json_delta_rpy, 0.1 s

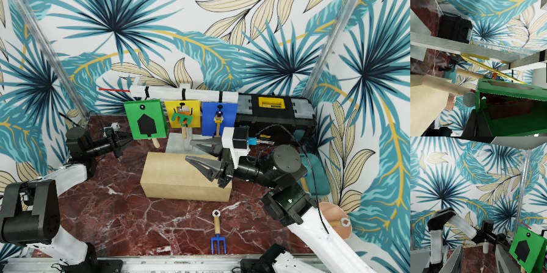R 169 -47 493, 21 95 22, 97 -22 4, 40. L 404 182 251, 47 -88 -3, 19 7 98, 4. Camera -108 -64 896, 62 -2 -78, 0 -100 2

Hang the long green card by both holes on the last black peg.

{"left": {"position": {"x": 0.5, "y": 0.1, "z": 0.1}, "rotation": {"roll": 0.1, "pitch": 0.3, "yaw": -0.2}, "grip": 0.00}}
